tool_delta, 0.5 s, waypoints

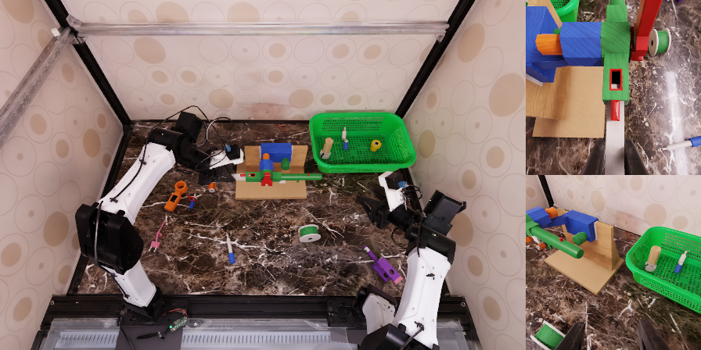R 291 678 361, -53 36 77, 83 2 56, 43. L -95 698 434, 70 71 2, 1 2 -100, 14. Camera 912, 0 85 53, 100 0 0

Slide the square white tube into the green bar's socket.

R500499500500500500501 L498507497498499497534
